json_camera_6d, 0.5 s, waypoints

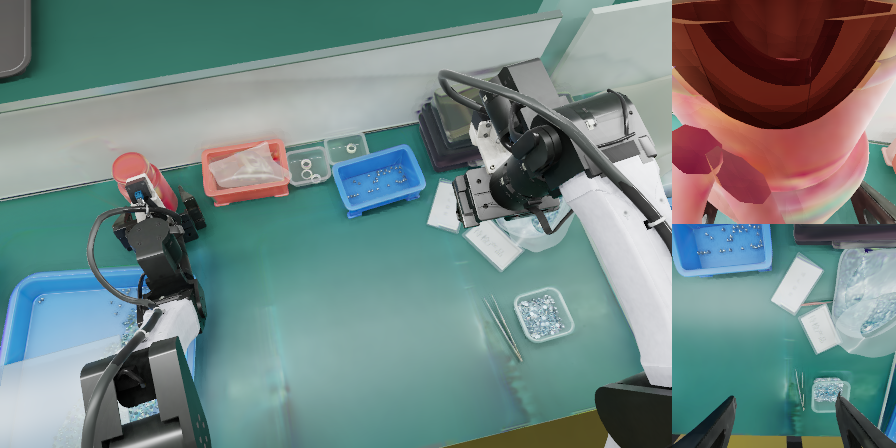R 207 -22 664, -2 23 97, 98 -20 7, 72. L -316 -38 851, -39 -68 63, 92 -36 18, 91. Camera 810, 0 -39 -92
{"right": {"position": [0.207, -0.022, 0.664], "rotation": [-0.207, -0.954, 0.218, 0.978, -0.197, 0.067], "gripper": 0.072}, "left": {"position": [-0.316, -0.038, 0.851], "rotation": [-0.104, -0.643, -0.759, 0.917, -0.358, 0.178], "gripper": 0.091}}

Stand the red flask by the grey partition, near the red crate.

{"right": {"position": [0.207, -0.022, 0.664], "rotation": [-0.207, -0.954, 0.218, 0.978, -0.197, 0.067], "gripper": 0.072}, "left": {"position": [-0.299, -0.025, 0.777], "rotation": [-0.117, -0.633, -0.765, 0.913, -0.371, 0.168], "gripper": 0.092}}
